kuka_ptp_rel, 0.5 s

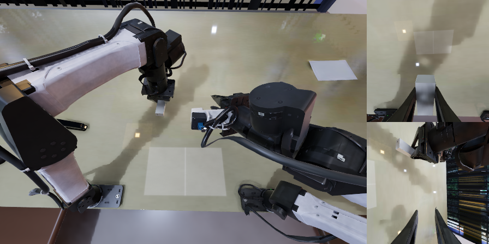R joints 48 59 47 -20 17 -62, 257 -91 226, 75 43 -51, 57 -3 82, 27. L joints -36 118 107 -78 -2 -33, 330 82 118, 5 3 -100, -5 -100 -3, 29. Camera 53 -5 549, 41 1 -91, 2 -100 0

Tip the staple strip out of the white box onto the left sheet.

R: PTP_REL {A1 3.35, A2 7.73, A3 -0.70, A4 10.16, A5 -4.33, A6 -16.41}
R: GRIP(14.2)
L: PTP_REL {A1 -0.06, A2 -0.10, A3 -0.13, A4 0.00, A5 -0.16, A6 0.09}
L: GRIP(18.2)
